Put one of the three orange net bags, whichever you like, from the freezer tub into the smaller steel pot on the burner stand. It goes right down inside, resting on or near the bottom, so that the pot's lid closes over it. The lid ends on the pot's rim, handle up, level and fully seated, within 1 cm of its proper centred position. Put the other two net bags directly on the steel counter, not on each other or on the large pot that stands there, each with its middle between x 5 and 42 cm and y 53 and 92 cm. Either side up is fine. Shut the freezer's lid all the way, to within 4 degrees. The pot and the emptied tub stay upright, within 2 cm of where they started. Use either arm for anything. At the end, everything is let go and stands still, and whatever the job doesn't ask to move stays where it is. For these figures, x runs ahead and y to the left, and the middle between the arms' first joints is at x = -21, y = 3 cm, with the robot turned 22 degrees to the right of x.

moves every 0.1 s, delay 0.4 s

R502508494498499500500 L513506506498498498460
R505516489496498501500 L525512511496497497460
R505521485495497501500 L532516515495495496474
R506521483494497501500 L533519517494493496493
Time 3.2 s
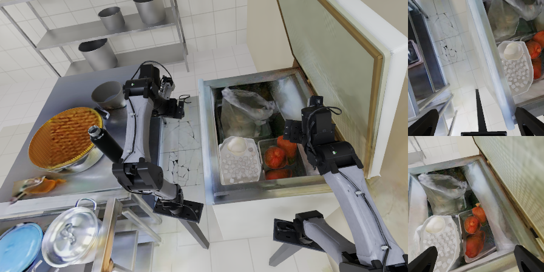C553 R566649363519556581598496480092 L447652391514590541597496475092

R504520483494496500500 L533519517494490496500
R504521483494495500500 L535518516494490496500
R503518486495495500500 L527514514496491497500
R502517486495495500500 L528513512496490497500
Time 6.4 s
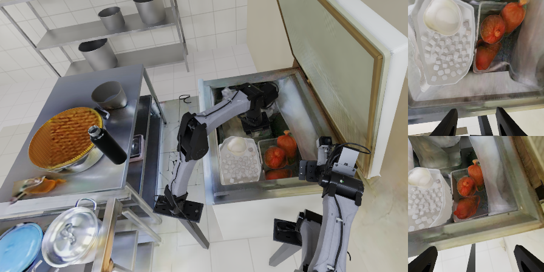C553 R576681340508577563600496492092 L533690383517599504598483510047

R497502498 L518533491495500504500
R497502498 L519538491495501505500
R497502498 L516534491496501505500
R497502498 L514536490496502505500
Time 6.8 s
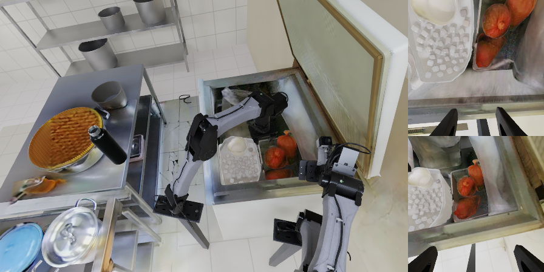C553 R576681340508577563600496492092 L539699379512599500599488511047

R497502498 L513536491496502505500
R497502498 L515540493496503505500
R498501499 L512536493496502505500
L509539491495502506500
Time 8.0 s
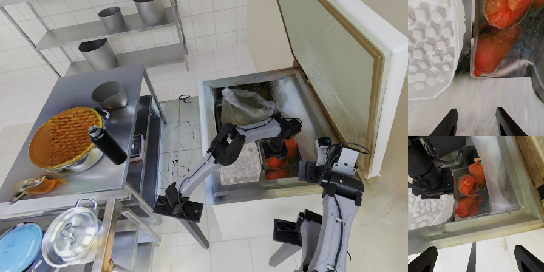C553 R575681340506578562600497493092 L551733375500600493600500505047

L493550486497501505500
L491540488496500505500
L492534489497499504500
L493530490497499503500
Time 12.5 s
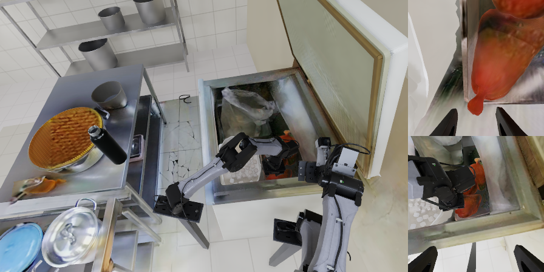C553 R575682340506578562600497494092 L552764370498600491600502504047

L496499498
L498498500
L500497500
L500497501
L500497501
L500497501
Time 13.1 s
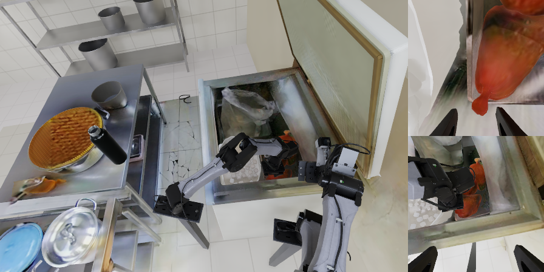C553 R575682340506578562600497494092 L551764369496599490600504504047

L500497501
L500497501
L501497501
L501497501
L501497501
L501497501
L501497501
L501497501
L502497501
L504505493
L507512484
L507521483
L507526486
L506527495
L506525502501498496500
L509516506502498495500
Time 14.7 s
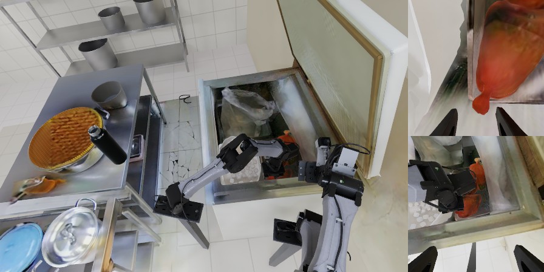C553 R575682340506578562600497494092 L550766365493599489600507503047

L509508507502499495500
L509505507502499495500
L509505507502499496500
L509505507502499496460
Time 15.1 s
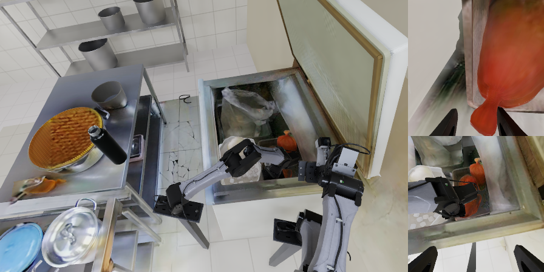C553 R575682340506578562600497494092 L550773362492599488600509502047

L509505507502499496460
L504504507502499498474
L503504506502499498480
L504504505502499498481
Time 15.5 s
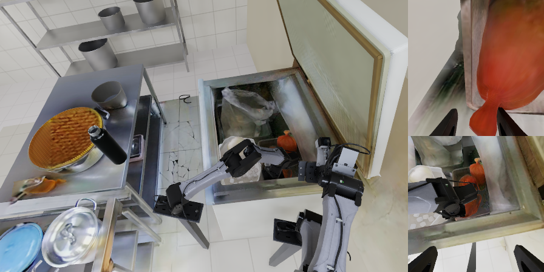C553 R575682340506578562600497494092 L551774362494599488600507502027

L504504506502499498481
L504504506502499498490
L506490508502499498490
L509476510502499498490
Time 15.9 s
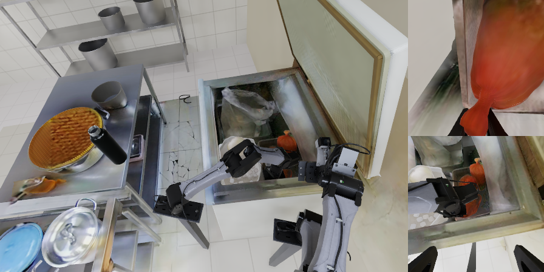C553 R575682340506578562600497494092 L551774362494599488600507502020

L511460513502499497490
L513444515503499497490
L514425518503499496490
L515428519503499495490
L514434519504499495490
L515418523506499493490
L516420523506498493490
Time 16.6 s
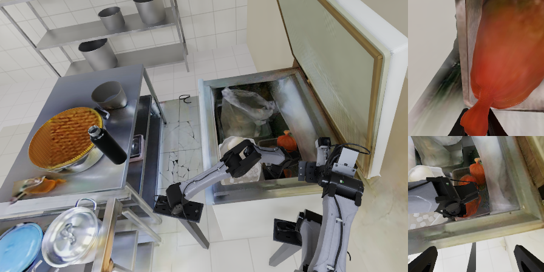C553 R575682340506578562600497494092 L551772361492599487600508502020

L516421523506498493490
L516424523507497493490
L516428523507498493490
L516429523507498492490
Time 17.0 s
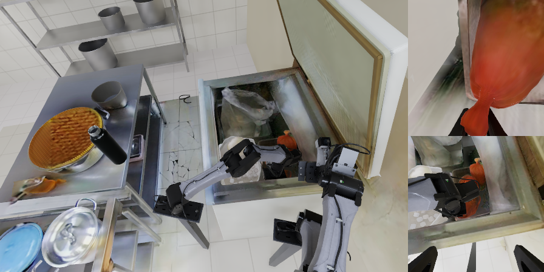C553 R575682340506578562600497494092 L551770361491598485600509501020

L516430522507498492490
L516431523508497492490
L516431522508497492490
L516432522508497492490
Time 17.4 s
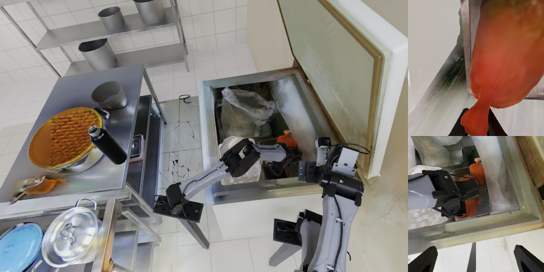C553 R575682340506578562600497494092 L551768361490598484599510501020

L516432522508497492490
L516432522508497492490
L516433522508497492490
L516433522508497492490
L500500500500500500490
L500500500
hold
L501495501
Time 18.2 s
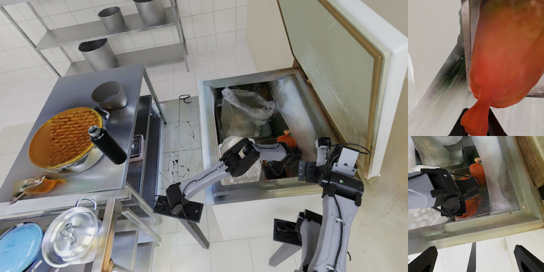C553 R575682340506578562600497494092 L551766361490598484600510501020

L501490501
L501489502
L501489502
L500495501502499500490
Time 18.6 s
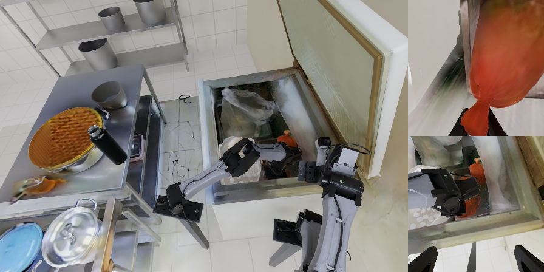C553 R575682340506578562600497494092 L551767362491598484600510500020

L500502501503498499490
L499508501504498499490
L498510502504497499490
L497511503505496499490
L496516504505496499490
L497515505505497499490
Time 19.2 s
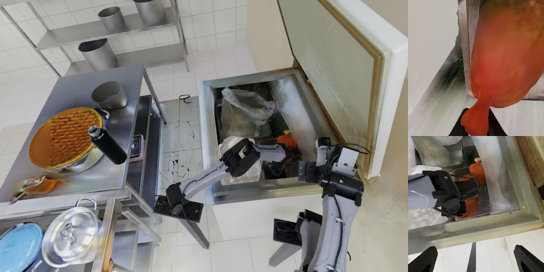C553 R575682340506578562600497494092 L551770361492598484600508500019

L497513505504497500490
L496511505504497500490
L496510506504498500490
L496510506503498500528
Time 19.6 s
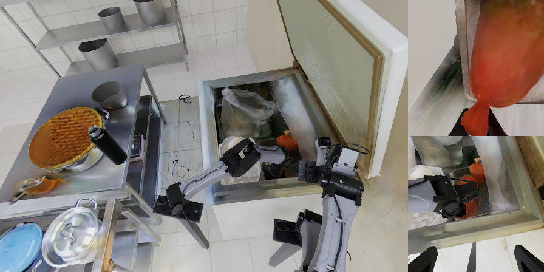C553 R575682340506578562600497494092 L551771360493599486600507501019

L496508506503498500528
L497508506503498500522
L499506507503499499500
L500506506
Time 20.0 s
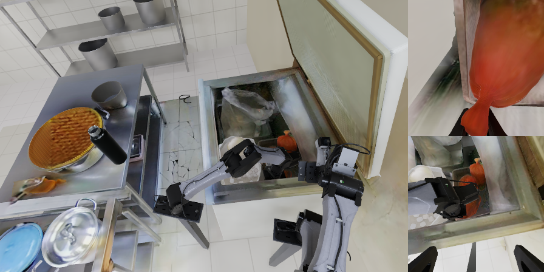C553 R575682340506578562600497494092 L551772360493599487600507502024

L500506506
L502500510503500498500
L504493515503500498500
L505487519504500497500
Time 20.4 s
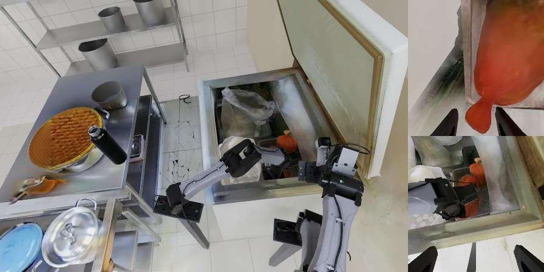C553 R575682340506578562600497494092 L550773360492599487600508503046

L508480522504500496500
L506483517503501497500
L507483512503502497500
L507486508503503497500
L506487507503503498500
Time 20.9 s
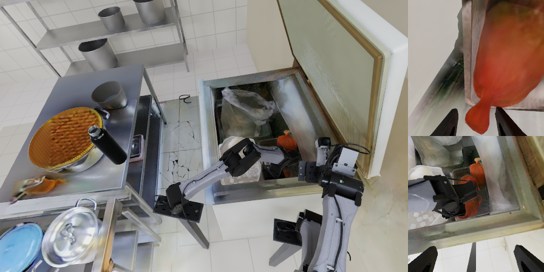C553 R575682340506578562600497494092 L550772363493599487600508505046

L507487507503503498500
L507487507503503497500
L507487507503503497500
L506489506503503497500
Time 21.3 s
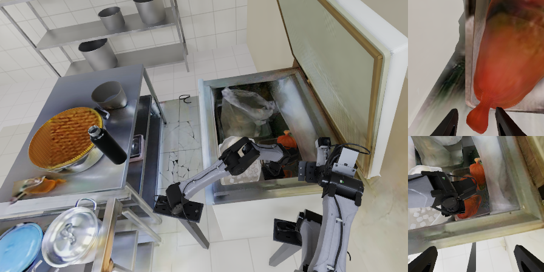C553 R575682340506578562600497494092 L550771365494599487600507507046

L506488506503503497500
L506488506503503497500
L506488506503503497500
L506488506503503497500
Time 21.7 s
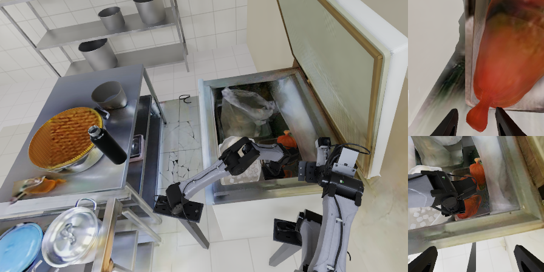C553 R575682340506578562600497494092 L551771365494599487600507507046

L506488506503503497500
L506489506503503498500
L507489506502502497500
L507491505502501497500
L506492504
L506493504
L505493504
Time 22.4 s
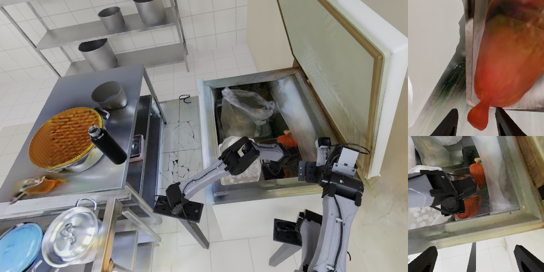C553 R575682340506578562600497494092 L550770365493599489600507505046

L505494503
L505494503
L505494503
L505494503
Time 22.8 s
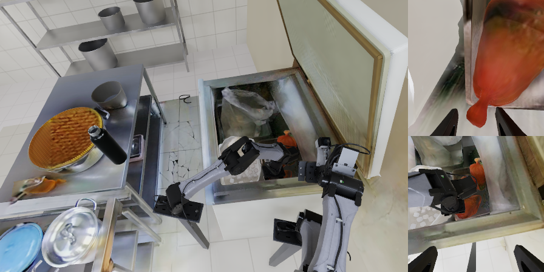C553 R575682340506578562600497494092 L551769365494599489600507504046

L505495503
L506495503
L506495504
L506495504
L506495503
L506495503
L505502503
L505509503
L504515502
L503522502
L503521501
L500521500
L498521499
L497520499
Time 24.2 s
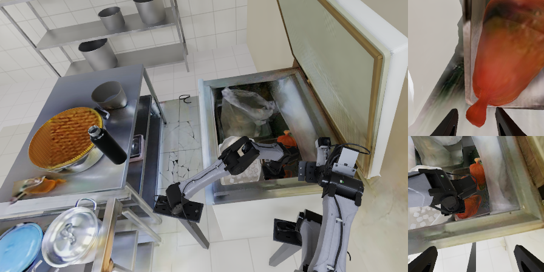C553 R575682340506578562600497494092 L551769366495599489600505504046

L496520499500500501460
L496520498500500501460
L498520499500500500476
L501520500500500499484
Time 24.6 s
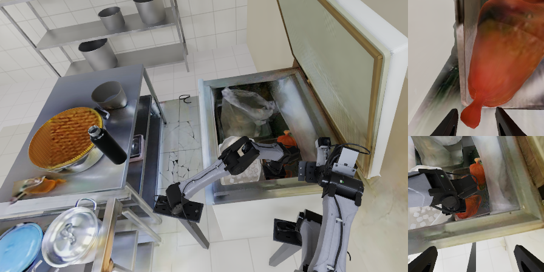C553 R575682340506578562600497494092 L553769366497599490600504504046

L501520500500500499485
L501520500500500499485
L511508505502500496490
L520495509504500492490
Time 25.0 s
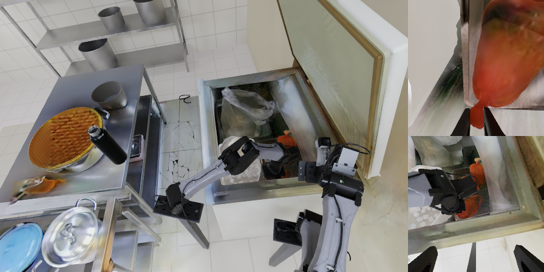C553 R575682340506578562600497494092 L551769366495599490600505504017

L532479515506500488490
L544463521508500483490
L543464520508500484490
L542465520507500484490
L540466519507500484490
L538467518507500485490
L536468517507500486490
L535468517506500486490
L535468517506500486490
L535468517506500486490
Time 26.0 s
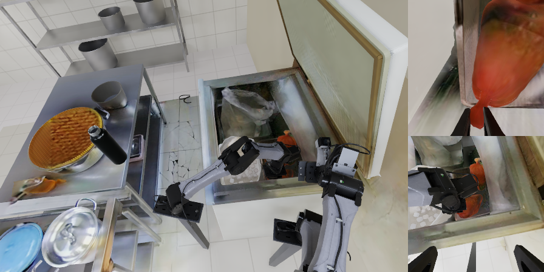C553 R575682340506578562600497494092 L553768367497599490600504504017

L535468517506500486490
L535468517506500486490
L534469516506500487490
L530472514506500488490
L521469511504500491490
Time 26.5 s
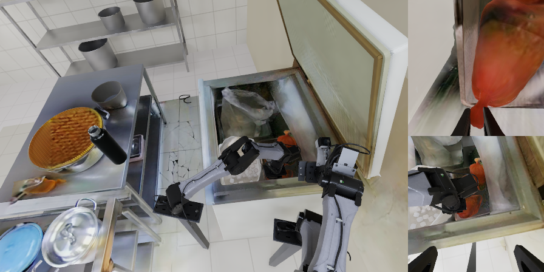C553 R575682340506578562600497494092 L553768367497600490600503504016

L514464508504500492490
L509454507503500494490
L506445507502500495490
L505438507502500497490
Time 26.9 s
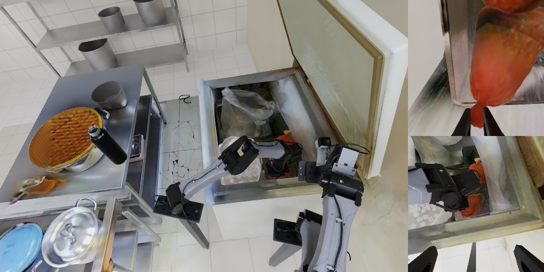C553 R575682340506578562600497494092 L558766369503600493600498504016

L500435506500500499490
L497431507499500502490
L486438500496500509500
L468480488492500517500
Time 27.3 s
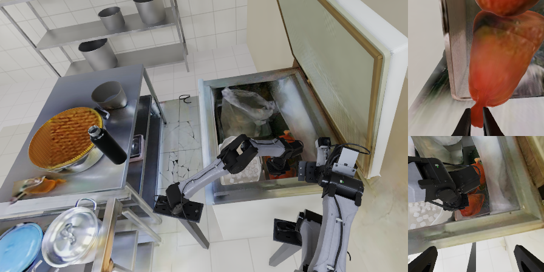C553 R575682340506578562600497494092 L559759369504600494600496504015

L455520479489501523500
L450547476487500526500
L457548479489500523500
L463546482490500520500
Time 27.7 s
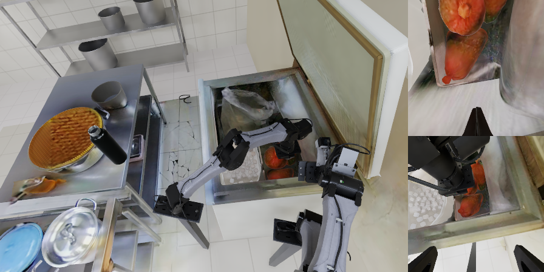C553 R575682340506578562600497494092 L571725378523597503597477503000

L467546484491500518500
L468546485491500517500
L469546485491500517500
L469546485491500517500
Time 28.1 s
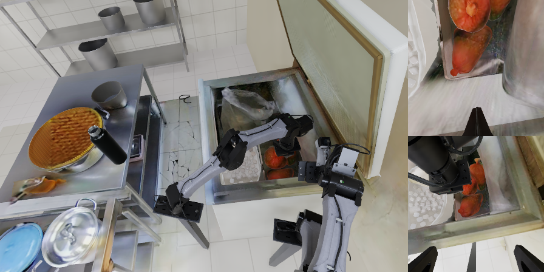C553 R575682340506578562600497494092 L566726376516599499599484504000

L469546485491500517500
L469546484491500517500
L469546484491500517500
L470545485492500517500
L472544486492500516500
L472544486492500516500
L473543486492500515500
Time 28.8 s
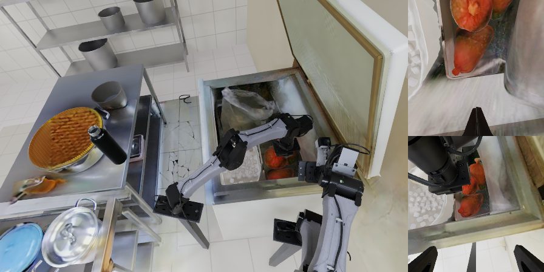C553 R575682340506578562600497494092 L566726375515599499599485503000

L474541487493500515500
L475541487493500514500
L475540487493500514500
L475540487493500514500
